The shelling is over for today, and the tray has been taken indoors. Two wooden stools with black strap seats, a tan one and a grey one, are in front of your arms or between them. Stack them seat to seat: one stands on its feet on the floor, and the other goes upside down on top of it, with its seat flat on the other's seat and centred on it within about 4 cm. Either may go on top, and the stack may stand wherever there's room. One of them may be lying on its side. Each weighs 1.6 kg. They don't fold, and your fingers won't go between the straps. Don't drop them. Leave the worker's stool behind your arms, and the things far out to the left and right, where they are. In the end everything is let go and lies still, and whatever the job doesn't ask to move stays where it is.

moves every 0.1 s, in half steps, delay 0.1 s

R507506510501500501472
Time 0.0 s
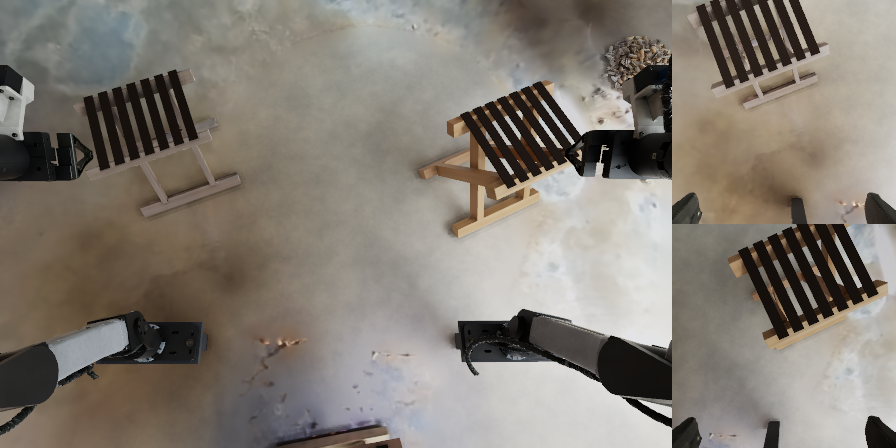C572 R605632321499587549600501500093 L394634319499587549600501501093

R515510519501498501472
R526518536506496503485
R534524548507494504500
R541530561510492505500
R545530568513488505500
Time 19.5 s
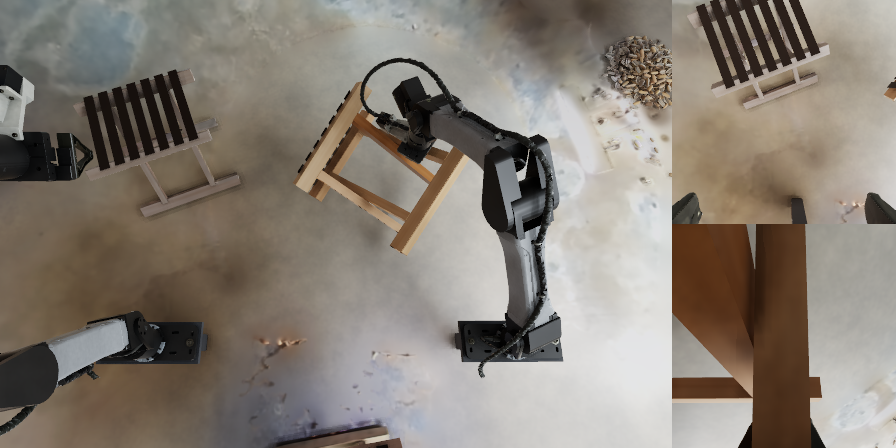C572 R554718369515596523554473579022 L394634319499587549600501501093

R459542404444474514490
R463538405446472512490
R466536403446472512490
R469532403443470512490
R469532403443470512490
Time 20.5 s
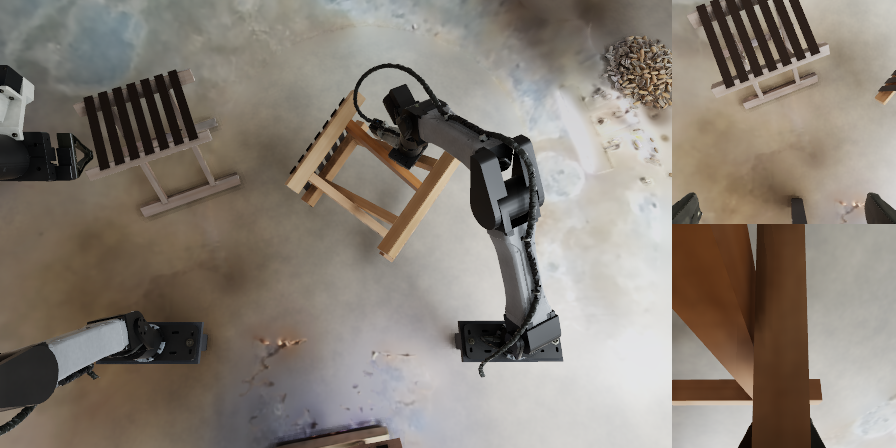C572 R549724366513598517558479579022 L394634319499587549600501501093

R476520402446468512490
R479520402447468511490
R480518403447468511490
R480520403447468511490
R480518403447468511490
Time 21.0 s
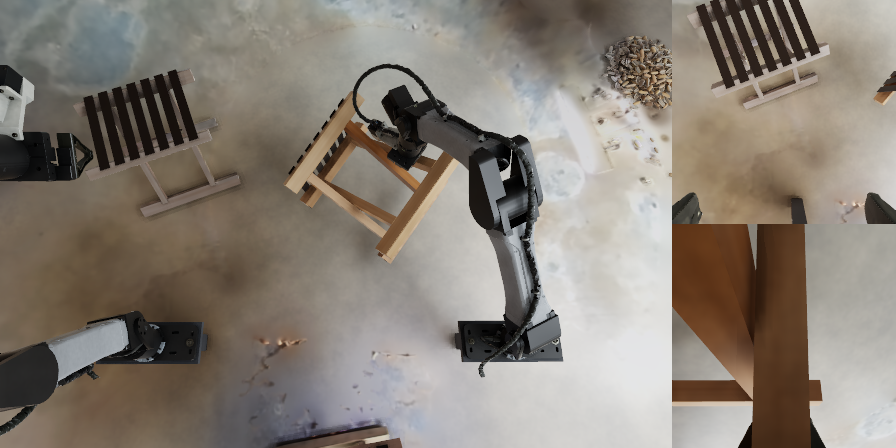C572 R549725366512598516558480579022 L394634319499587549600501501093

R483514406450470511490
R489508409453472508490
R494504415457476507490
R501502425463482505490
R505502435467486503490
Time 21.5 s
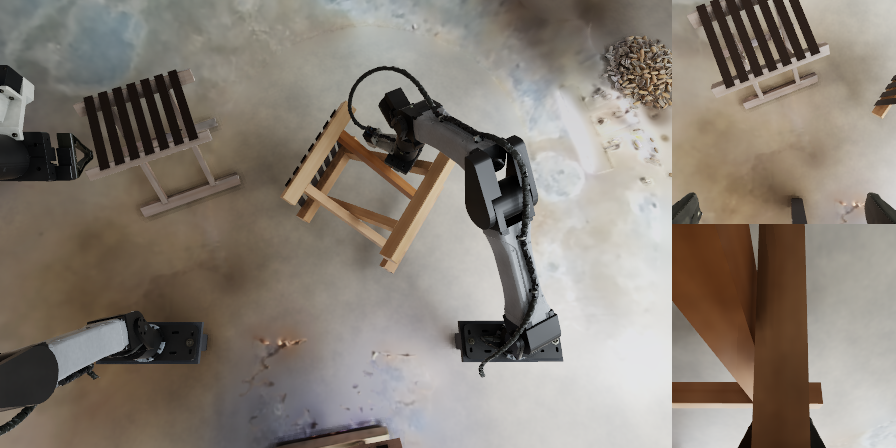C572 R546727362507599508552489585022 L394634319499587549600501501093

R507502444472490502490
R509502451476494501490
R511502456479498498490
R512500464482500498490
R512500469486502497490
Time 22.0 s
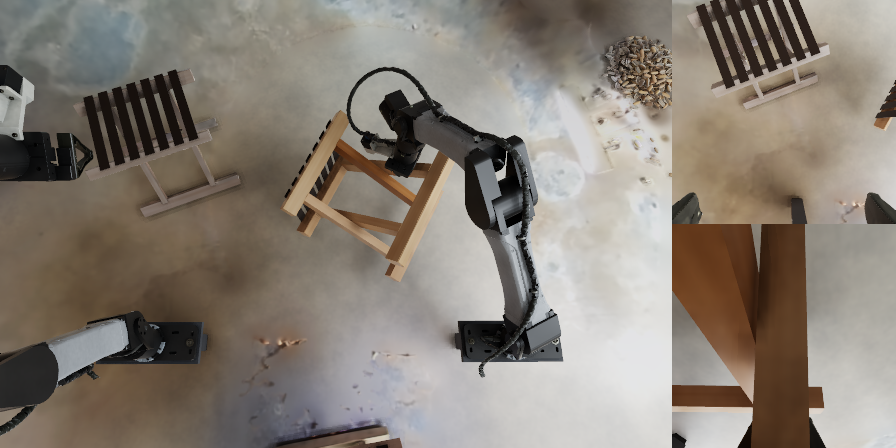C572 R545727358505600501547497588022 L394634319499587549600501501093

R511500476489502497490
R508500482492500497490
R505500487494500497490
R503500492
R502500496
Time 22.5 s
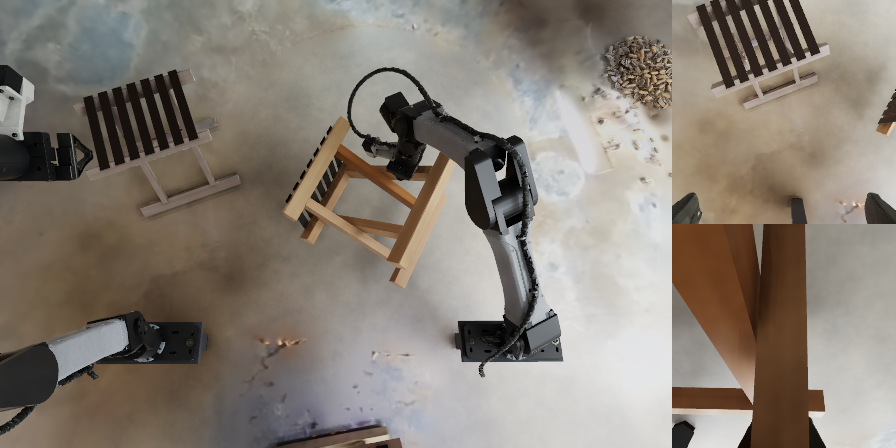C572 R546727355506600496547501588023 L394634319499587549600501501093

R503500497
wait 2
R500508500500502503490
R499512501
R496518501501502507490
R494522503503502509490
R493528504501502510490
R494532503501502510490
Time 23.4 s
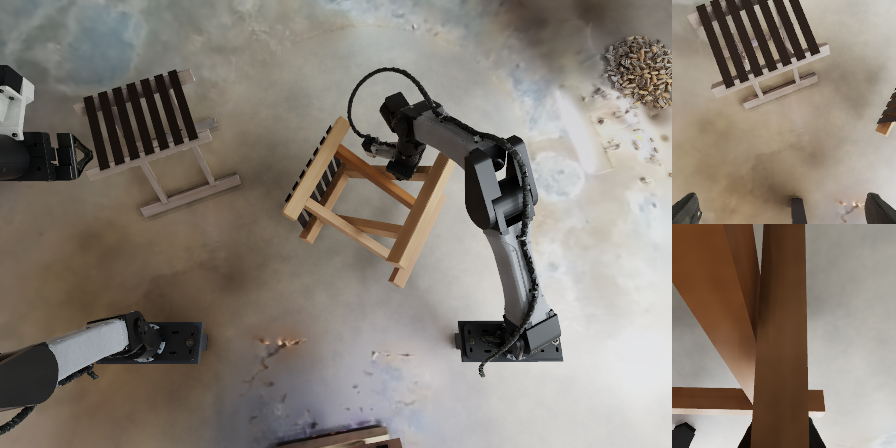C572 R545727355504600497547501588023 L394634319499587549600501501093

R496534501501502510490
R497538500501502510490
R497540497500500508490
R496540498498500510490
R494542500500500511490
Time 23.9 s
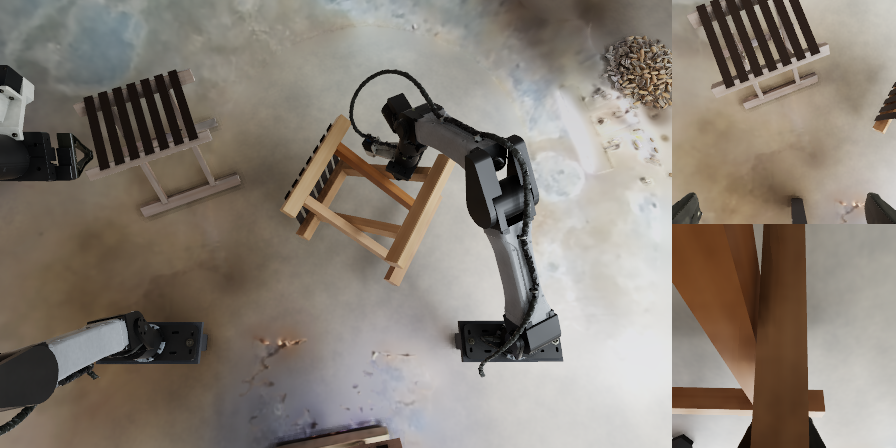C572 R545730356501600498548501588023 L394634319499587549600501501093

R493540501501500513490
R492540500501500513490
R490540501501500513490
R487540501502500514490
R487540501502500514490
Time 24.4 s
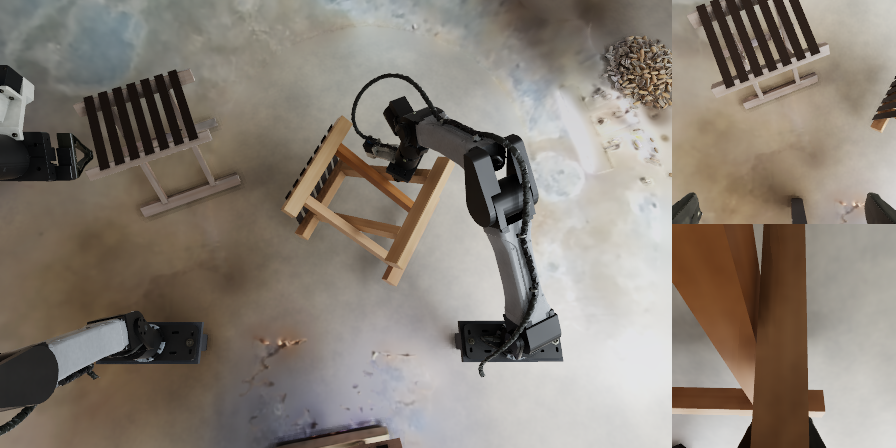C572 R545733357498600499549502587023 L394634319499587549600501501093

R489540500502500514490
R487538501501500513490
R489540502502500514490
R486538502502500514490
R486538502502500514490
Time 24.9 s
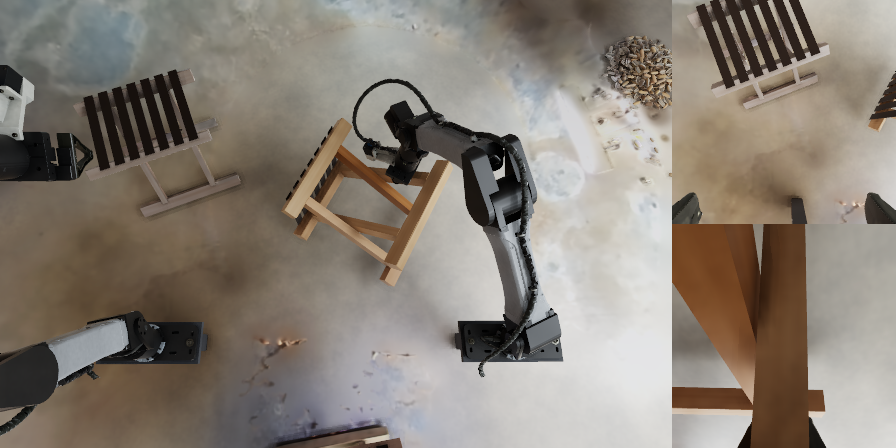C572 R544737357496600499549503587023 L394634319499587549600501501093

R486538502502500514490
R486538502502500514490
R486538500501500513490
R486538500501500513490
R486538500501500513490
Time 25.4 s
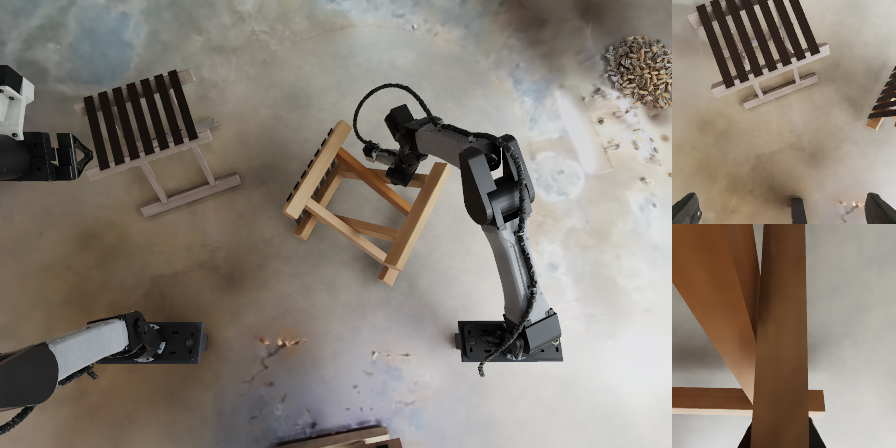C572 R544740357494600500548503588023 L394634319499587549600501501093

R486538500501500513490
R486536500501500513490
R486536500501502513490
R489536500500502511490
R489536500500502511490
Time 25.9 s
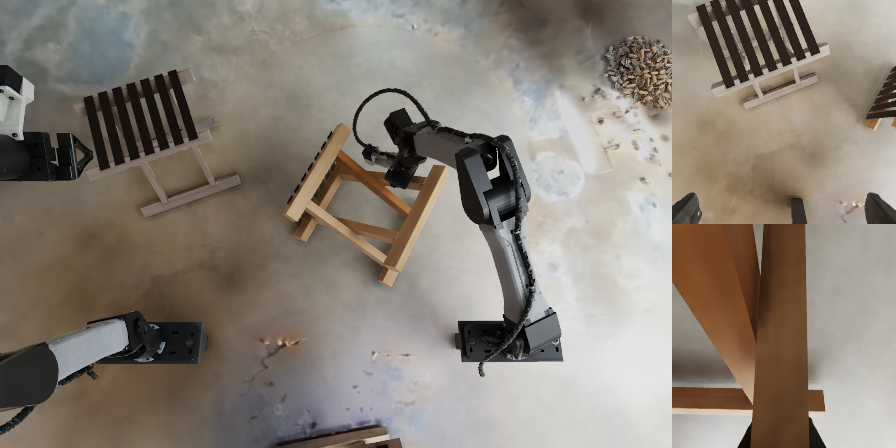C572 R544744357494600500548503588023 L394634319499587549600501501093

R490536498501502510490
R492532500501502510490
R492532500503502509490
R494538497501502507490
R497542497
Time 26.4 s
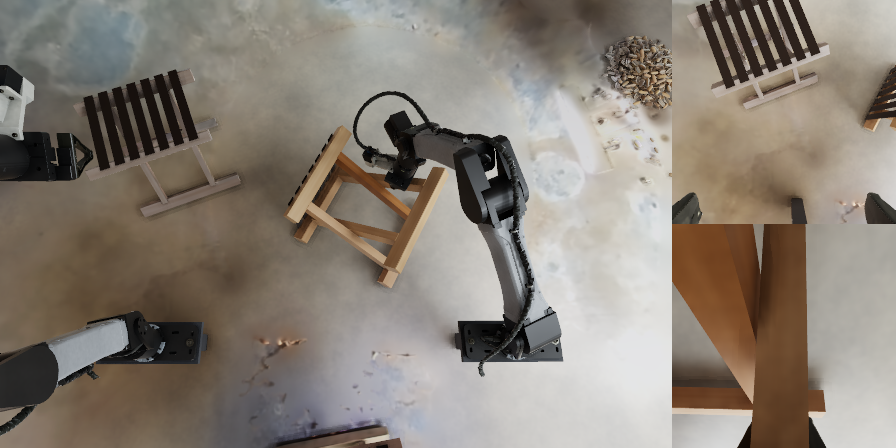C572 R544746357493600499548504588023 L394634319499587549600501501093

R499546496500502503490
R503550494
R506554492501504499490
R500500500500500500490
hold
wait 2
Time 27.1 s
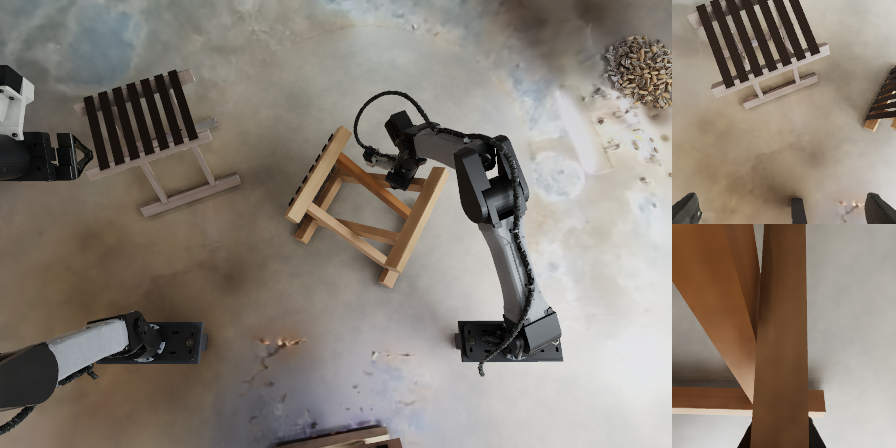C572 R545746357493600499548504588023 L394634319499587549600501501093

R500504500
R501504501
R513516496500500494490
R526528492500500486490
R537542487499500479490
R550554483499500473490
R550552483499500473540
R550552483499500473540
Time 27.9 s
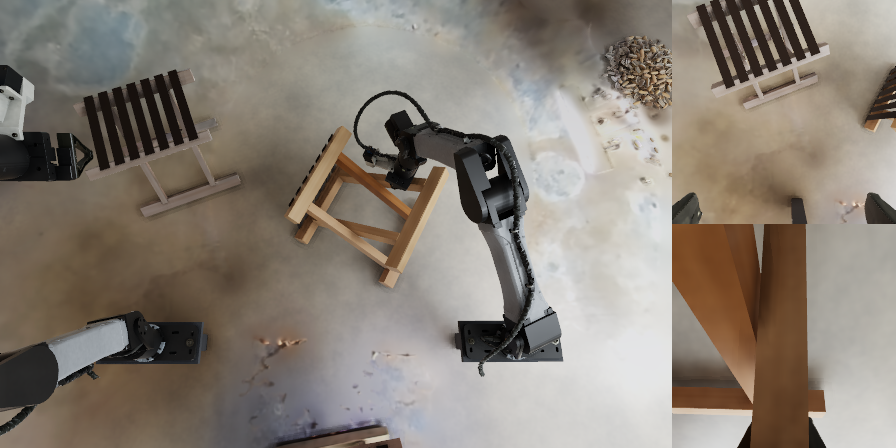C572 R545746357493600499547504588026 L394634319499587549600501501093

R551552485498500472536
R564556486503500465506
R568560485503500462500
R571560485504500461500
R568556488504500461500
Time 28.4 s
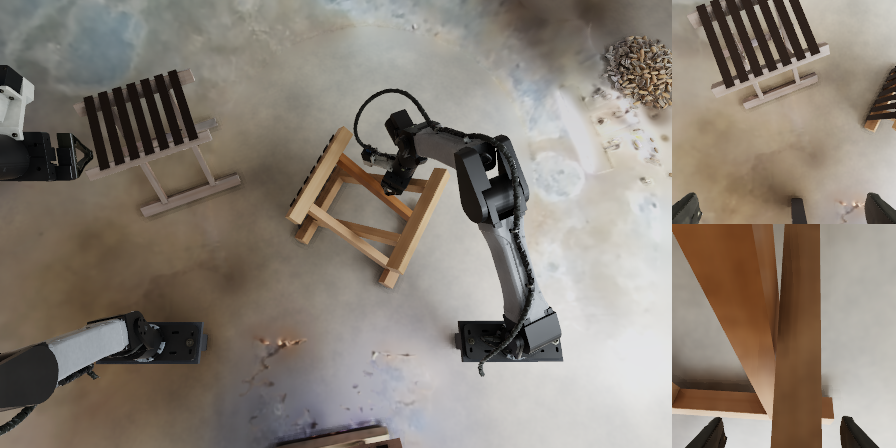C572 R543746356488599496547509588065 L394634319499587549600501501093

R562546496505500465500
R547524506507500472500
R534516507506502480500
R525506509506502486500
R518498513506502489500
R512478516507502493500 L511506503499506501472
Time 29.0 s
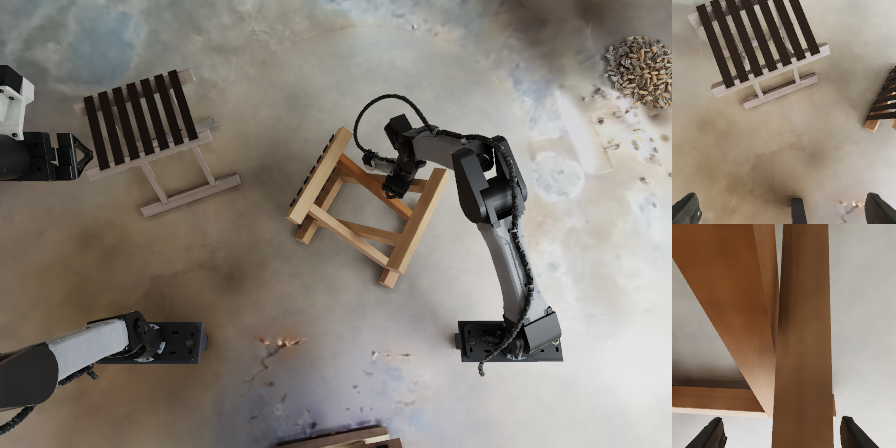C572 R544748355491600496547507588065 L394634319499587549600501501093

R506456519507502496500 L521512508497512503472
R512434519509502495500 L538524514493522504485
R519414520509502492500 L548532518491530505500
R525388526512502489500 L559542524488538508500
R527372529513502488500 L563546526487542509500
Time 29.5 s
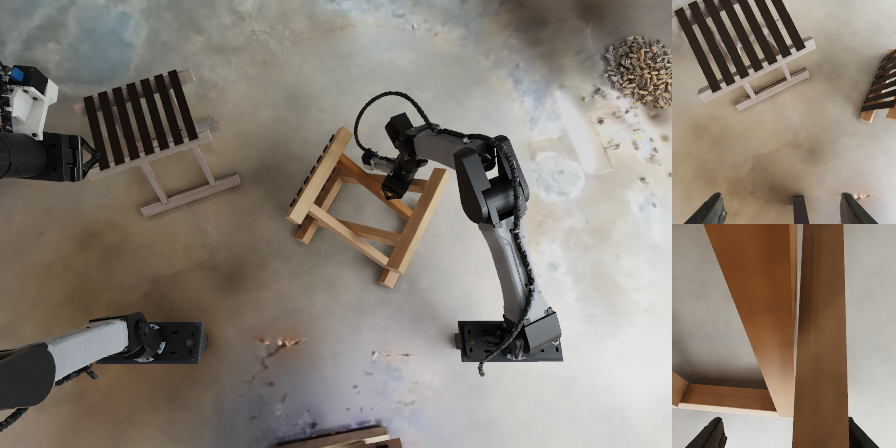C572 R542745354487599493547512588065 L400636320503589546599502490066

R529368525513502488500 L569548526487544509500
R529370522512500486500 L567548525488544511500
R535372519512504486500 L567548525488544511500
R542372518512506486500 L567550522490544510500
R552374512513512488500 L567550522490544510500
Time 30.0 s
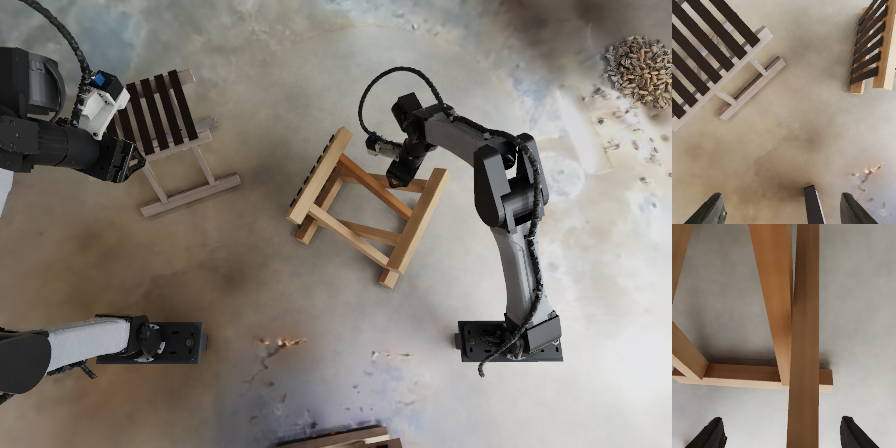C572 R543727355486599494548512587065 L414645325510593536592504462066

R558374512513516488500 L567552519491542511500
R563378506514520489500 L569550518491542511500
R568386496513524488500 L569552518491542511500
R571394488512526486500 L567554516491542511500
R571396488512526486500 L569556515491542511500
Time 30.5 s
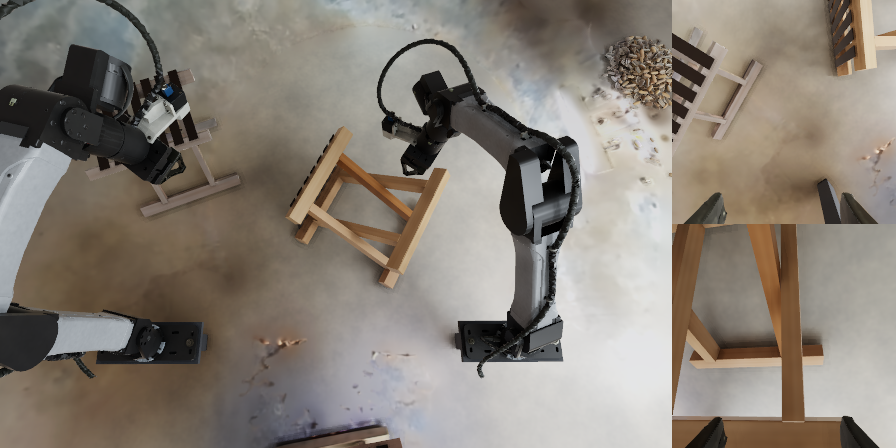C572 R550709355484599499555510583065 L428654328513595527578506438066

R571398488513528488500 L569554512493542510500
R573398487513530488500 L568554511491542508500
R574400482514530489500 L566554509491542508500
R574400482514530489500 L568554508491542508500
R574402480514530489500 L571550508494544508500
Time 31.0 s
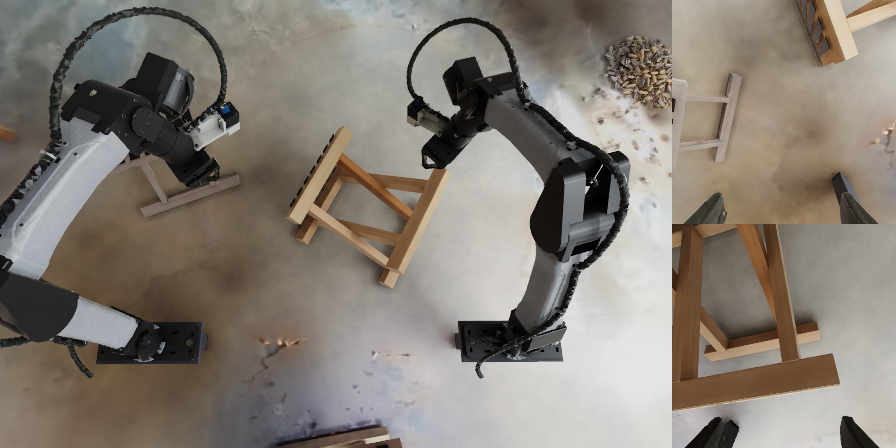C572 R559693351482598504567509573065 L441666330513598517559506420066

R574404480516532488500 L572546509496542507500
R574408474516532488500 L572544509497542506500
R576410473514532489500 L572546509497542506500
R577410471516532488500 L572550506497542506500
R579410470516534488500 L571550505496542507500
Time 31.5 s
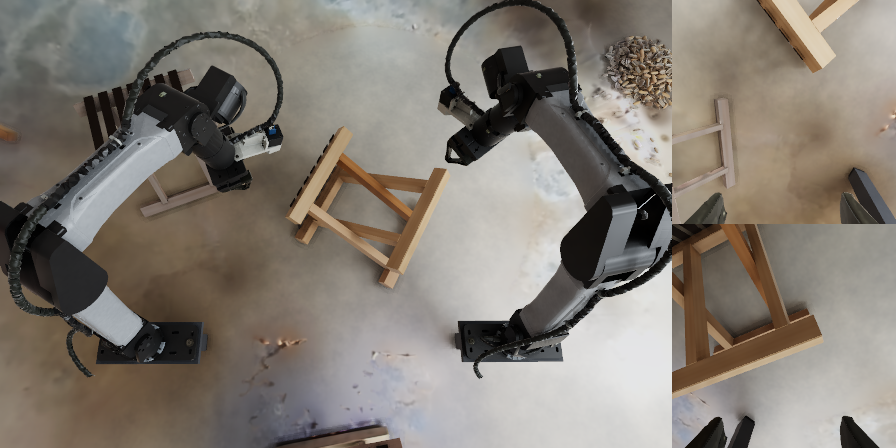C572 R569678347481597513579507561065 L454676331512599509536504407066

R576414464516534488500 L569552504496542507500
R576414464516534488500 L568552502496542507500
R578416463516534488500 L567554498496542507500
R579418461516534488500 L565554496496540507500
R578420457516534488500 L564556495497540506500
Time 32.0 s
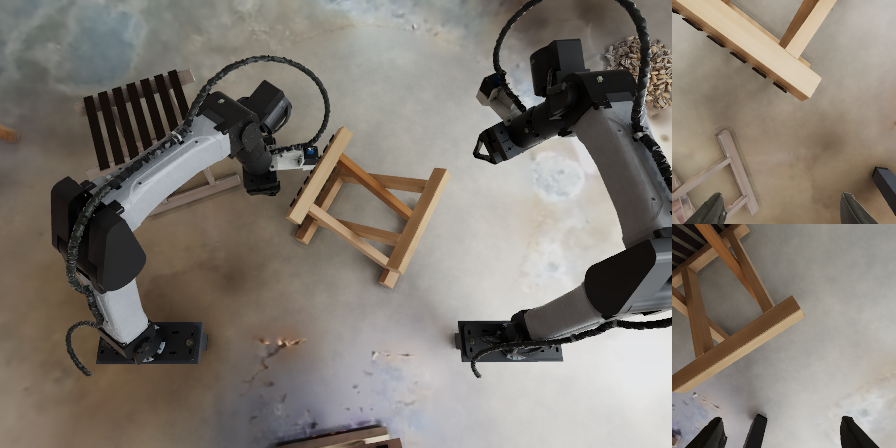C572 R578664341482596522588506547065 L468687332510599504511503401066

R578420454516536488500 L562558493497540506500
R575422451517536489500 L561560492497542506500
R575424451517536489500 L564560492497542506500
R575424449517538489500 L563562491496542507500
R575426449517538489500 L560562488496542507500
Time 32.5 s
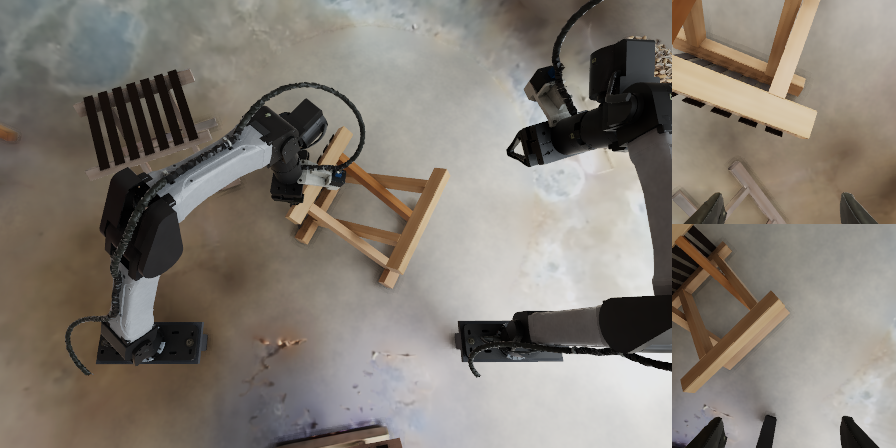C572 R589651333484593533595506530065 L481699331507600501487502401066

R571428450517536489500 L554560485496540507500
R564432457516534488500 L544554483496536507500
R556436464516530488500 L536546486497530506500
R545450475515522486500 L520530489497520506500
R543456476513520485500 L516526491497518503500
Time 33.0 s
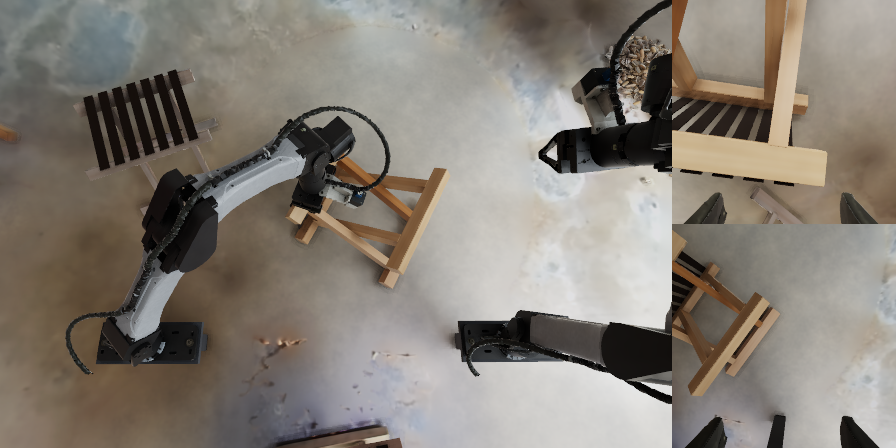C572 R597642326488591540599507514065 L491709330505600499466501406066

R539458477513520485500 L514524489497516503500
R542456477513520485500 L516526488496516504500
R540456479513520485500 L516528485496514504500
R540456481513518485500 L515526486494512505500
R537458481513518485500 L509524486494512505500
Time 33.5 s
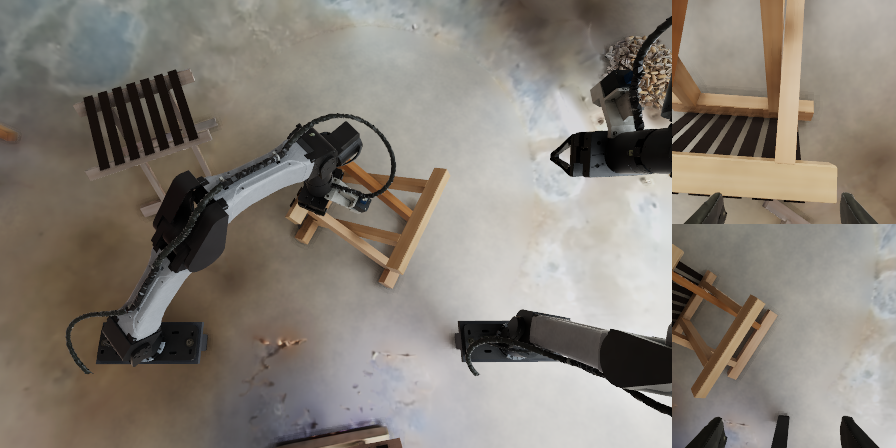C572 R599639323489590543599508509065 L494712330505600499459501409066

R537460481512518483500 L510524488494512505500
R537460481512516483500 L506524483496512507500
R534462484512516483500 L502522482496510507500
R532466487512514483500 L498518483494506505500
R529470490510512482500 L496514487494504505500
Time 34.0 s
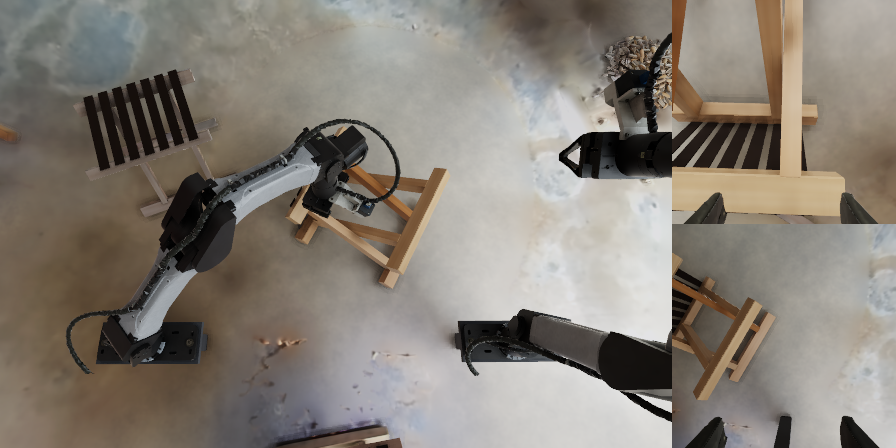C572 R601636321490589545600509505065 L497714330505600500455502411066

R529472490510512482500 L495514489494504505500
R530472491510512482500 L493514487494504505500
R530472491510512482500 L493514487494504505500
R529476492508510482500 L495512489494502505500
R527484497505510485500 L495508489494502505500
